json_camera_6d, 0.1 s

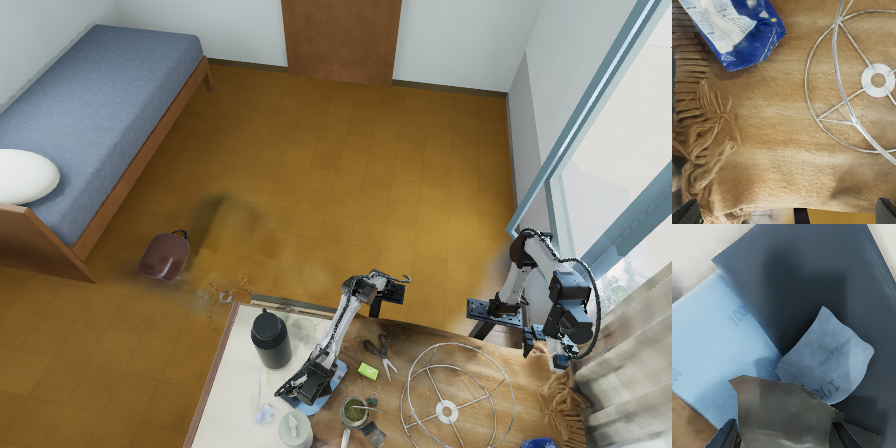R -68 561 1394, -13 61 78, -30 -77 56, 50. L 605 391 1196, -10 89 44, -97 -18 14, 93. Camera 1500, 0 -59 -81
{"right": {"position": [-0.068, 0.561, 1.394], "rotation": [-0.945, 0.156, -0.287, -0.298, -0.774, 0.559], "gripper": 0.050}, "left": {"position": [0.605, 0.391, 1.196], "rotation": [-0.202, 0.413, -0.888, -0.974, -0.179, 0.138], "gripper": 0.093}}

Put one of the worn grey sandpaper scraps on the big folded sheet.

{"right": {"position": [-0.069, 0.562, 1.396], "rotation": [-0.943, 0.151, -0.295, -0.298, -0.778, 0.553], "gripper": 0.048}, "left": {"position": [0.605, 0.391, 1.196], "rotation": [-0.202, 0.413, -0.888, -0.974, -0.180, 0.138], "gripper": 0.093}}
